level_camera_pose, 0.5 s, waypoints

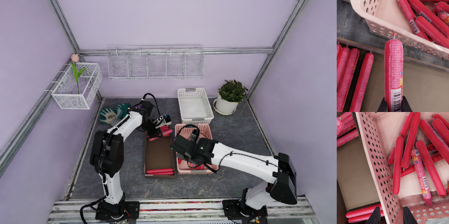R 83 725 334, -11 88 46, 93 26 -27, 28. L -44 773 469, 52 85 4, 32 -15 -93, 15. Camera 870, 0 77 64, 100 0 0
R521681334489588546593526473028 L489693367552585504532485407015

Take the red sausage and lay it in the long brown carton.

R521681336506594535594507465028 L485696368536593502511498401010
